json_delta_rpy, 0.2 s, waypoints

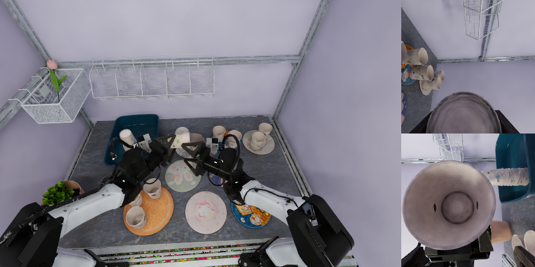R 333 -19 249, 53 85 -4, -3 -3 -100, 92. L 384 28 263, 76 -65 0, -1 -1 100, 57. Camera -63 -49 818, 65 -4 -76, -6 -100 0

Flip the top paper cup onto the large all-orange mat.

{"right": {"position": {"x": 0.6, "y": -7.9, "z": 10.1}, "rotation": {"roll": 1.5, "pitch": -1.0, "yaw": -2.0}}, "left": {"position": {"x": -2.7, "y": 0.9, "z": -5.3}, "rotation": {"roll": -1.2, "pitch": 0.6, "yaw": 0.4}, "grip": 0.54}}
